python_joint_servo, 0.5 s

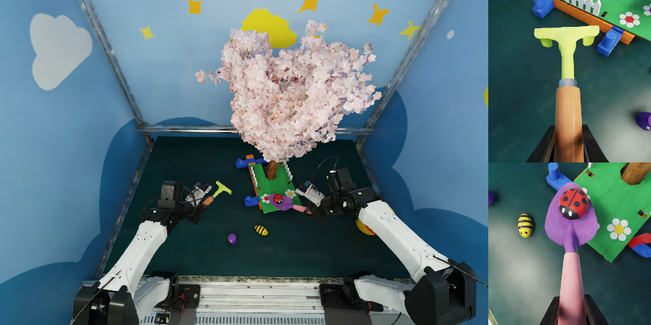R joints 20 70 55 -50 -20 -33, 253 -174 143, 29 43 -85, 81 -59 -3, 22. L joints -6 61 38 -27 21 25, 278 212 126, 56 -42 -71, -63 -78 -3, 22. Camera -126 62 870, 64 0 -77, 1 -100 1
right.servo_j([0.342, 1.227, 0.953, -0.867, -0.354, -0.581])
right.gripper.move(0.022)
left.servo_j([-0.101, 1.056, 0.659, -0.476, 0.373, 0.438])
left.gripper.move(0.022)

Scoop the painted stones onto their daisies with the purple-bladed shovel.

right.servo_j([0.641, 1.064, 0.747, -0.632, -0.052, -0.035])
right.gripper.move(0.000)
left.servo_j([0.022, 1.006, 0.559, -0.308, 0.302, 0.260])
left.gripper.move(0.000)
